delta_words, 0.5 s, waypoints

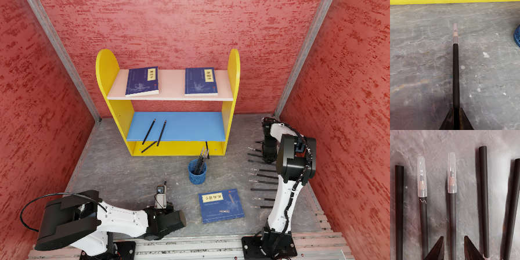R 376 820 513, 20 98 -6, -21 -2 -98, 23. L -141 822 303, -4 62 78, 100 2 4, 7. Camera 855, 0 75 66, 100 0 0

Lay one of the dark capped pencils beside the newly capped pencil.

R down 22 away 2 tipaway 0 close 1 L left 2 down 16 tipaway 0 close 7
